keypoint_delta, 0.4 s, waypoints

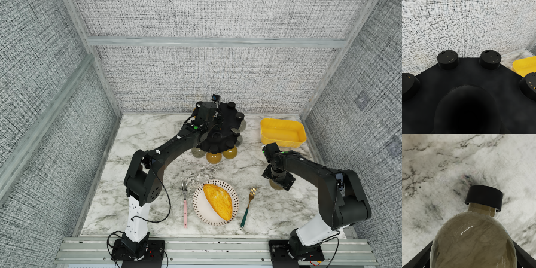R 366 843 402, 31 94 11, 72 -16 -67, 79. L 74 644 644, 37 41 84, 92 -1 -40, 37. Camera 888, 0 77 63, 100 0 0

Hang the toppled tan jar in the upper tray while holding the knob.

R500499500503500496497501503 L500500500495500502505500498
